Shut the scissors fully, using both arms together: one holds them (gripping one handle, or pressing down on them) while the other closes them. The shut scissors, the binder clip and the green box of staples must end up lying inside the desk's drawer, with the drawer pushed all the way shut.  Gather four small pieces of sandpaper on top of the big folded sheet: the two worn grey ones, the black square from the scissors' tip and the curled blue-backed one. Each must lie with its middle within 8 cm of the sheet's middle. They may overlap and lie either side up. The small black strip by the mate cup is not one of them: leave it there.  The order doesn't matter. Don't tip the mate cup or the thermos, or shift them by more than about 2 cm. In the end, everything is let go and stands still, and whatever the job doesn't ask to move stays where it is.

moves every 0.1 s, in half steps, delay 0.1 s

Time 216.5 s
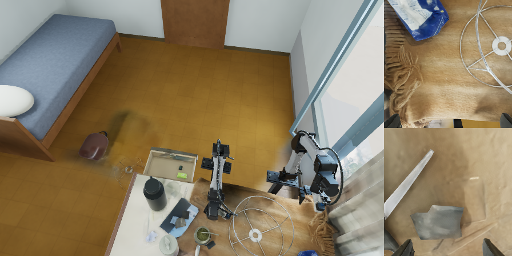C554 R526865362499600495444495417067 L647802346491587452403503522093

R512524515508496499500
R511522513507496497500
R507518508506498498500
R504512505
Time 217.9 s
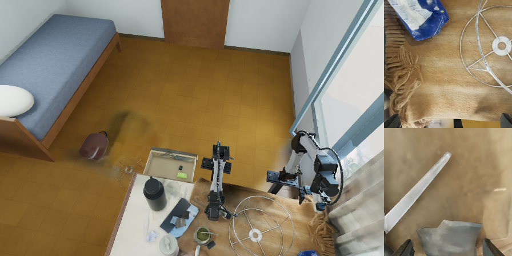C554 R528871364500600499445499416067 L647802346491587452403503522093

R499510496
R499510496
R499510498
R499510498
R500510500
R500510500
R500510500
R500510500
R500510500
R500510500
R500510500
R500510500
R500510500
R500506500500500500495
R500502500500500500495
R500502500500500500495
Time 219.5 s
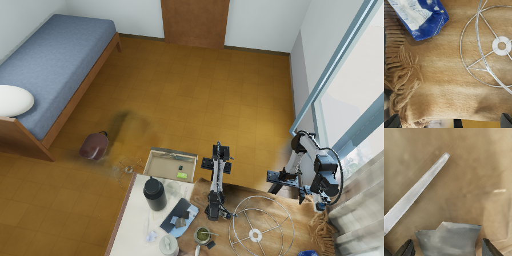C554 R528871364500600498446498416063 L647802346491587452403503522093

R501504502502500499495
R501504502500500500495
R500504500500500500495
R501504502500500500495
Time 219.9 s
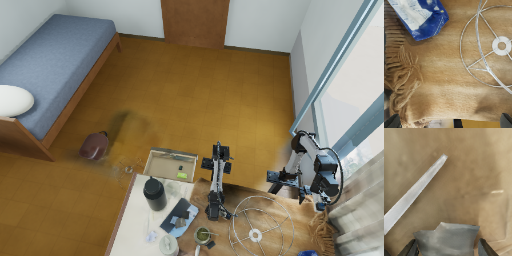C554 R528871364500600498446498416057 L647802346491587452403503522093

R499504503503500501495
R499504503503500501495
R499504503503500501495
R498502501501500502495
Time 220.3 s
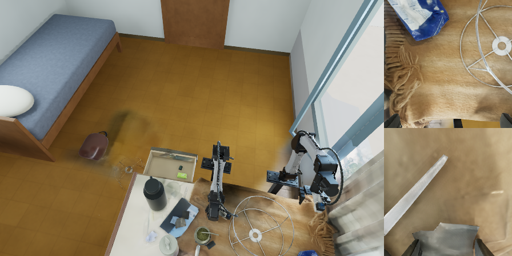C554 R528871364500600498446498416052 L647802346491587452403503522093

R498504501501500502495
R498502501501500502495
R499502503503500501509
hold
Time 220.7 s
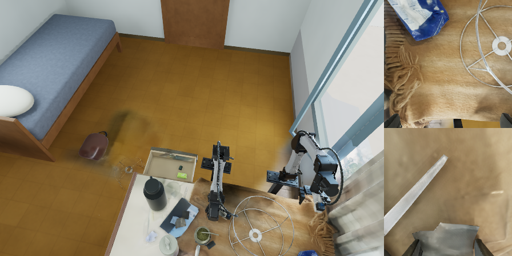C554 R528871364500600498446498416051 L647802346491587452403503522093

R498468501
R498432501
R498434501
R497442499
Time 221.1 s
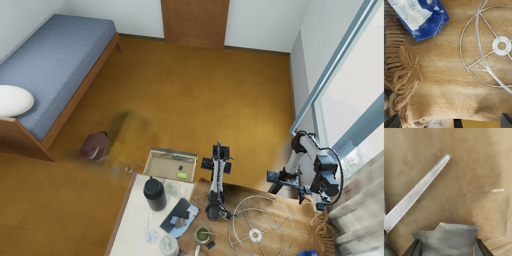C554 R528868363501600499446500416052 L647802346491587452403503522093

R498458505
R498462505
R497462499
R497462497492500501500
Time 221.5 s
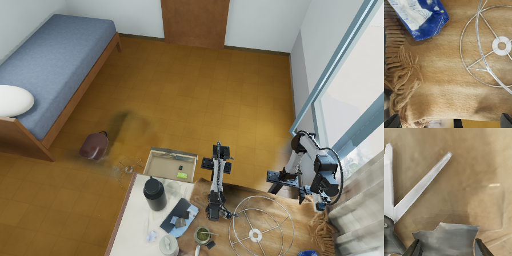C554 R528867365501600502446502416052 L647802346491587452403503522093

R497464493492500501500
R497470493492500501500
R498484494
hold
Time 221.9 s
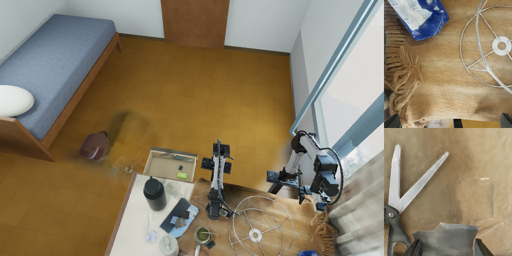C554 R528862364500600498446499416052 L647802346491587452403503522093

R499504503
R498504501
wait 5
R472492500500500504500
R444480500498500507500
R419468501498500511500
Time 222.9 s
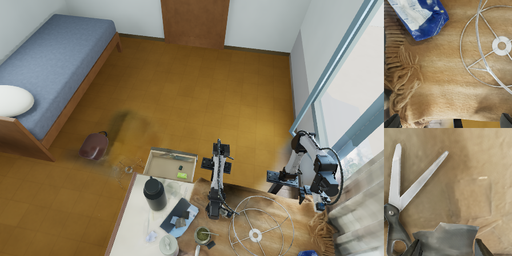C554 R526862364500600498446499416052 L647802346491587452403503522093

R435470498497500510500
R435474498496496506500
R432480501495494504500
R418480500494492502500
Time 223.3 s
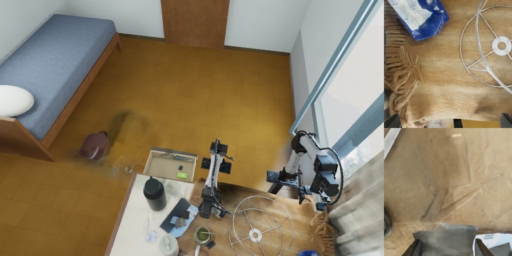C554 R514859364496600496445495416052 L647802346491587452403503522093

R437482497494494500500
R440492494494490496500
R438506494494488490500
R426514492492486484500
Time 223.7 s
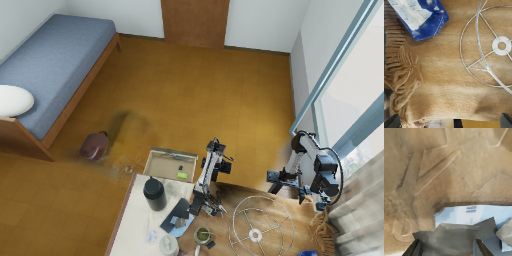C554 R502856364496600492447491416052 L647802346491587452403503522093

R444518494495490487500
R449520490496488484500
R447520484493488483500
R447518484493490483500
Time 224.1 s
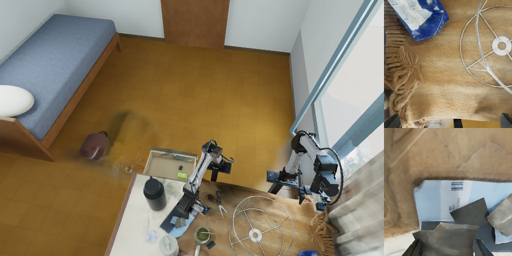C554 R491857363501599489449491415052 L647802346491587452403503522093

R440518495505504490500
R452516499513510495500
R464514497516512496500
R472524505519516499500
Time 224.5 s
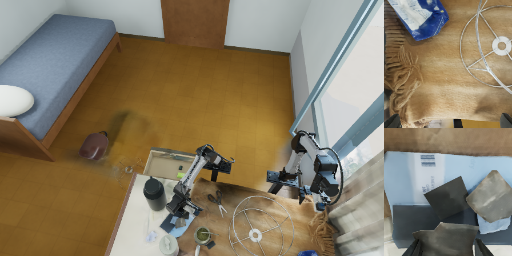C554 R480858361502599489446492416052 L647802346491587452403503522093

R476532511521518498500
R478536515519520499500
R482534514517516500500
R487530511513512499500
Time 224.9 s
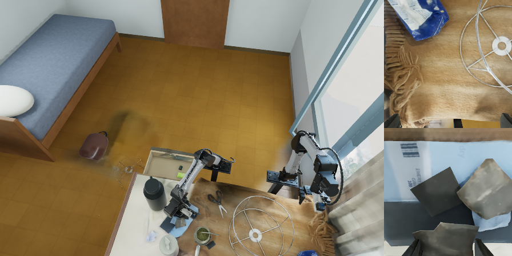C554 R478861362501600495441497419052 L647802346491587452403503522093

R492530507508510499500
R494532507506508500500
R496536506506506498500
R496542506507506497500
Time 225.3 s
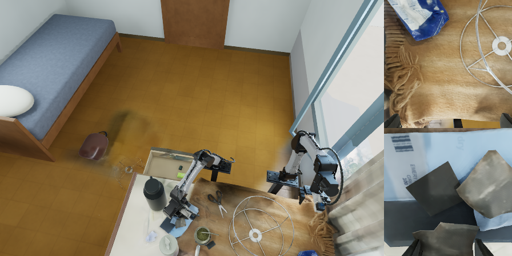C554 R477862362500600496440497420052 L647802346491587452403503522093

R498538507507506497500
R499536509507504497500
R499530509506504498500
R501526508505504496500
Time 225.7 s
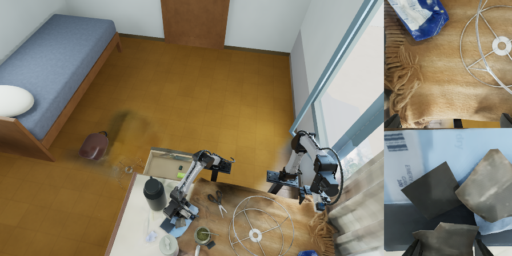C554 R477864362500600497439497421052 L647802346491587452403503522093

R501526508505504496500
R500524506505504496500
R500522506505504496500
R500516506506502498500
